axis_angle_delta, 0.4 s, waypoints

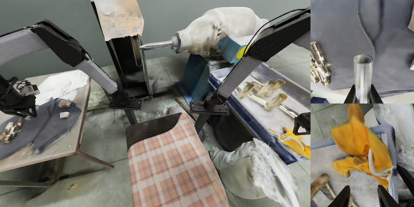R -177 -538 127, -4 -12 -99, -16 98 -11, 46. L -210 590 170, -10 14 -99, 28 -95 -16, 20. Camera -415 -9 559, 62 11 -78, 11 -99 -5

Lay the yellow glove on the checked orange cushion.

right position: -0.5 -0.1 0.1; rotation: 0.51 0.64 -0.58 1.7; gripper: 4.4
left position: -0.2 -0.3 -2.3; rotation: -0.63 -0.65 0.43 5.9; gripper: 0.0
